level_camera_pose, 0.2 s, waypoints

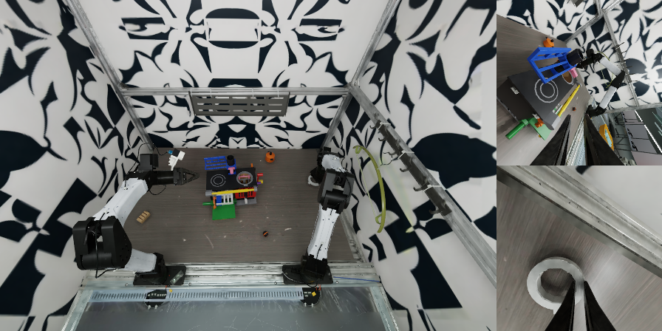R 417 860 584, 21 98 8, 52 -4 -85, 12. L -215 631 458, 93 26 27, 36 -81 -47, 21. Camera 891, 1 77 63, 100 -1 0
R604715396521598508552496415012 L446658364593526527536419453021

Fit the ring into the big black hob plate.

R599707391524597498545487411000 L446658364593526527536419453022
